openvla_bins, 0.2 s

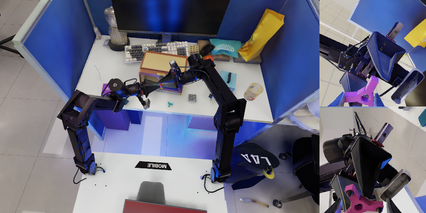R 13 -108 824, -96 24 14, 23 44 87, 43. L -10 -98 818, 98 -15 -9, 1 -46 89, 32. Camera 908, 2 -48 -88

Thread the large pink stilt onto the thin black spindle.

133 127 127 126 128 128 128 128 128 128 128 128 128 64
